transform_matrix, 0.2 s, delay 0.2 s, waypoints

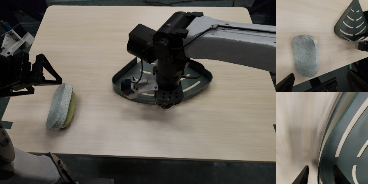R 256 82 26, 0 -1 -100, 99 11 0, 44. L 217 376 141, 23 -44 -87, 2 -89 45, 92. Camera -47 131 555, 52 4 -85, 5 -100 -2
right matrix: -0.106 0.994 -0.003 0.256 0.994 0.106 -0.006 0.082 -0.005 -0.003 -1.000 0.026; gripper: 0.044
left matrix: 0.974 0.016 0.227 0.217 0.117 -0.891 -0.439 0.376 0.195 0.454 -0.869 0.141; gripper: 0.092

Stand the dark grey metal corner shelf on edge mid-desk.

right matrix: -0.104 0.995 -0.004 0.255 0.995 0.104 -0.009 0.083 -0.008 -0.005 -1.000 0.026
left matrix: 0.971 0.010 0.239 0.216 0.114 -0.898 -0.426 0.376 0.210 0.440 -0.873 0.150
